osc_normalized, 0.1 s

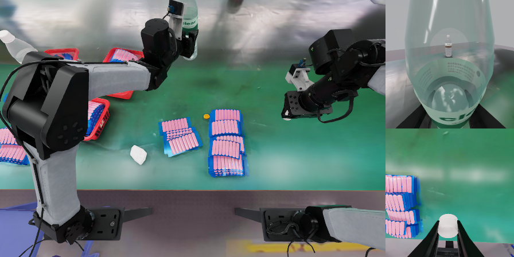R 300 -293 119, 15 0 -99, 5 -100 0, 30. L 587 12 183, 89 -45 -10, -45 -89 0, 53. Camera 58 -6 553, 41 1 -91, 0 -100 -1

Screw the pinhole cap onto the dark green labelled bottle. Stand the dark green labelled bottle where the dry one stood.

[-0.003, 0.003, 0.036, -0.011, -0.002, 0.012, 0.44, -0.039, -0.032, 0.005, 0.010, -0.029, -0.021, -0.03]
